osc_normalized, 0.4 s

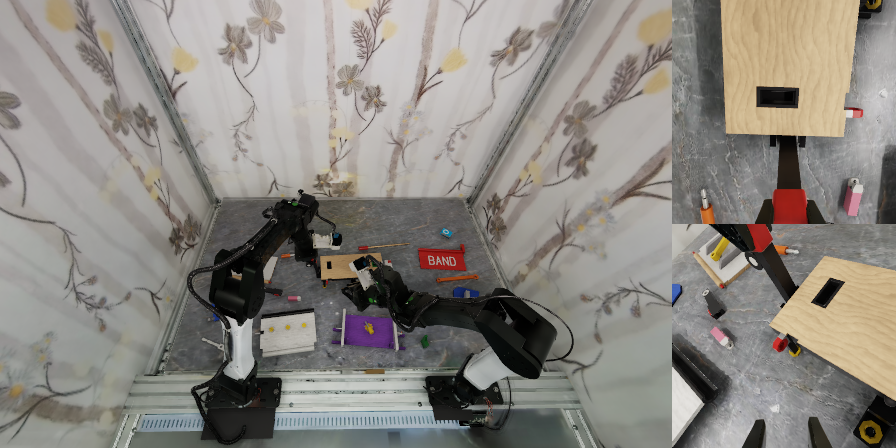R 271 12 87, 44 71 -54, 66 -67 -34, 24. L 365 127 120, 0 -21 -98, -99 -10 2, 18. Camera -127 63 893, 64 -2 -77, -1 -100 1

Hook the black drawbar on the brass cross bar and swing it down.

[0.000, 0.000, 0.000, 0.000, 0.000, 0.000, 0.50, -0.004, 0.064, -0.016, -0.189, -0.016, -0.003, 0.91]
